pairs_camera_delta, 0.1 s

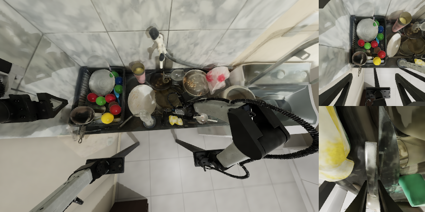R 207 72 678, 14 32 94, 23 -93 28, 22. L -360 -9 288, -5 -21 98, 100 -5 4, 94. Camera 666, 3 -27 -96

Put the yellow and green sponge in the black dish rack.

R: grip=-9 | L: position x=+0 y=+0 z=+0 grip=+1
